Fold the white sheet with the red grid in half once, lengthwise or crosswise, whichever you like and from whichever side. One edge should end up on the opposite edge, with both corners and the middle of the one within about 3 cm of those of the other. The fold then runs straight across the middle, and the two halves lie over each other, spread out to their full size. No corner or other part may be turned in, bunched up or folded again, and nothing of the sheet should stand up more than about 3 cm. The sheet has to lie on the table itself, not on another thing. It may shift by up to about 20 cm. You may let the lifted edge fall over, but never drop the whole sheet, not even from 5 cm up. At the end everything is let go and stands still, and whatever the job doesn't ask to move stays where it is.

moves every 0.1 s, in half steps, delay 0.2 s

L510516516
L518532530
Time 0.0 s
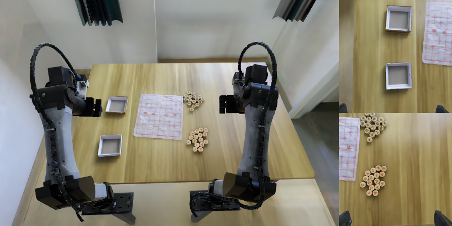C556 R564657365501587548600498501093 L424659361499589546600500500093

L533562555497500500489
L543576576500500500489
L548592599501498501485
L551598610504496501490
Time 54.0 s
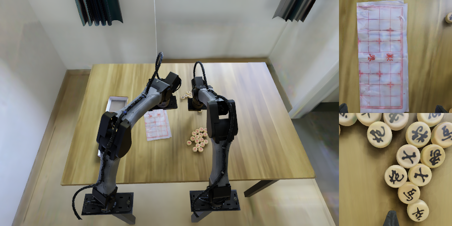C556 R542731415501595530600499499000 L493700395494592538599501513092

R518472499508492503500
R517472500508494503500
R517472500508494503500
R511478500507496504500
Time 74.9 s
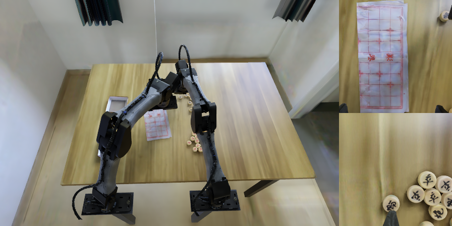C556 R521726439497594535600502503000 L493700395494592538599501513092

R497558494494502497500
R497550494494500497500
R497532500
R496524501
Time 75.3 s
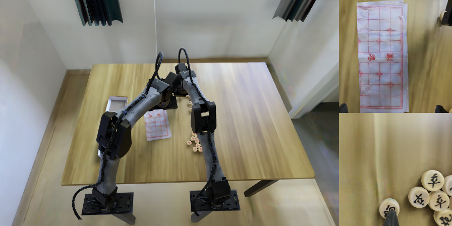C556 R521730439498594533600501503000 L493700395494592538599501513092

R496526499
R497526497
R497526497
R497526497
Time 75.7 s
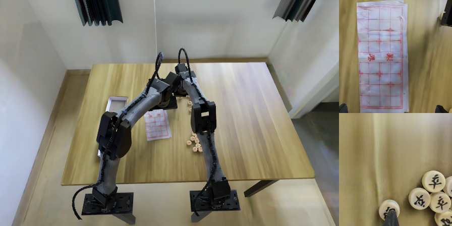C556 R521731439498594534600501503000 L493700395494592538599501513092

R499526496
R500526494
R503518494
R503514497
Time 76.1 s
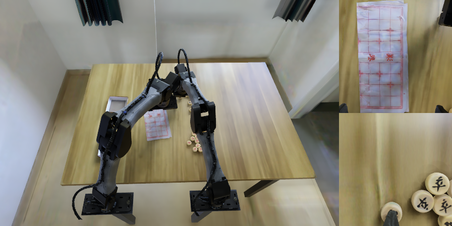C556 R520732439498594534600501503000 L493700395494592538599501513092

R503514497
R504514496
R503512497
R503512497
R501512496
R504512493
R503512492
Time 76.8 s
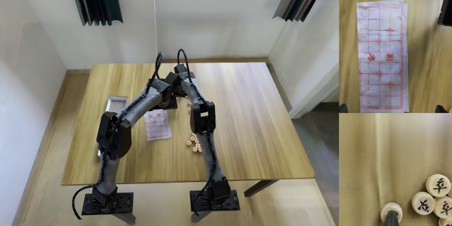C556 R520732440498594534600501503000 L493700395494592538599501513092

R503512492
R511512486
R520512477
R532512470
R541510467
R542510463490500499500
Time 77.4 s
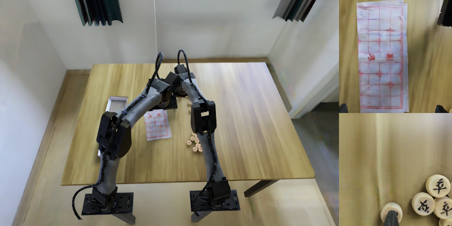C556 R520732440497593537600502503000 L493700395494592538599501513092

R549512462487500496500
R554512463484500496500
R554512463483500494500
R554512463483500494500
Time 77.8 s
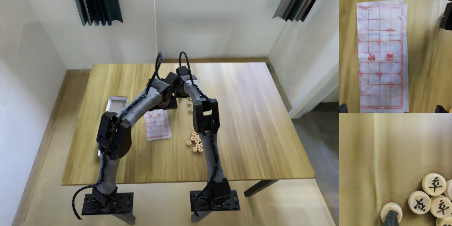C556 R522732439496592540600503503000 L493700395494592538599501513092

R552512462484500493500
R552512462484500493500
R554512463484502493500
R548512463483502494500
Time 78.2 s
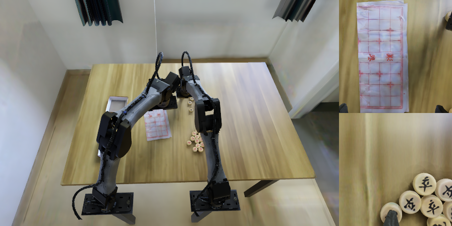C556 R525732439495591540600504504000 L493700395494592538599501513092

R542512463482502493500
R540512463482500493500
R537512463483500492500
R537512463483500492500
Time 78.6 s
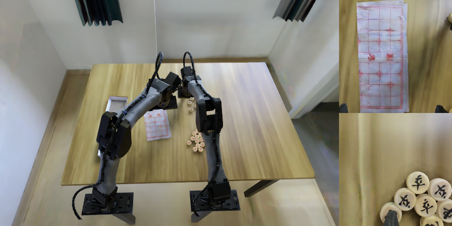C556 R526732439495591540600504503000 L493700395494592538599501513092

R535512462482502493500
R537512463483502494500
R537512463483502494500
R534510458483502494500
R531510452483502492500
R530510450483502492500
